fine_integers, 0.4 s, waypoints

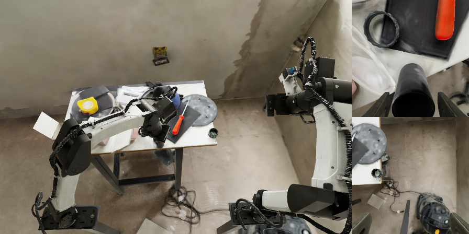R 282 -400 309, 48 1 -88, 1 -100 -1, 94. L 308 27 80, 19 -9 -98, -41 -91 0, 59. Camera -129 -31 863, 56 -2 -83, -2 -100 1
28163,-40013,30861,-30322,-181,-7751,9400,30823,2690,7972,30087,-6500,3185,5861

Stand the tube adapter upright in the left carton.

28159,-40010,30869,-30319,-182,-7754,9400,30418,3049,7367,30152,-6559,3000,3358
